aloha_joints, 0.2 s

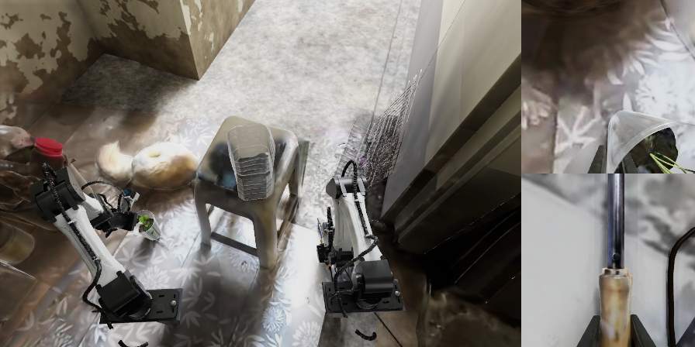R joints 2 184 43 74 -1 -3, 227 -289 20, 40 3 -92, 9 -100 0, 24. L joints 35 152 66 8 27 50, 353 454 125, 41 -27 -87, -34 -93 13, 11. Camera -128 -29 1219, 52 -1 -85, -4 -100 -1
[0.611, 2.658, 1.159, 0.136, 0.473, 0.874, 0.12, 0.032, 3.207, 0.750, 1.295, -0.020, -0.059, 0.26]

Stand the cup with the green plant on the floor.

[0.624, 2.695, 1.191, 0.111, 0.510, 0.881, 0.00, 0.033, 3.230, 0.751, 1.350, -0.013, -0.020, 0.00]
